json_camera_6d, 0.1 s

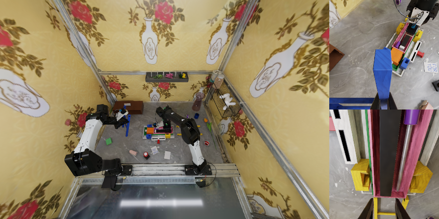R 27 173 902, 12 65 75, -5 -75 66, 30. L -296 93 765, 63 14 76, 53 64 -56, 10. Camera 893, -1 -65 -76
{"right": {"position": [0.027, 0.173, 0.902], "rotation": [-0.992, 0.114, 0.057, -0.048, -0.750, 0.659], "gripper": 0.030}, "left": {"position": [-0.296, 0.093, 0.765], "rotation": [0.565, -0.754, -0.334, 0.527, 0.642, -0.557], "gripper": 0.010}}

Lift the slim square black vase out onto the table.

{"right": {"position": [-0.008, 0.169, 0.894], "rotation": [-0.986, 0.132, 0.101, -0.031, -0.744, 0.668], "gripper": 0.030}, "left": {"position": [-0.296, 0.093, 0.765], "rotation": [0.565, -0.753, -0.336, 0.527, 0.643, -0.556], "gripper": 0.000}}
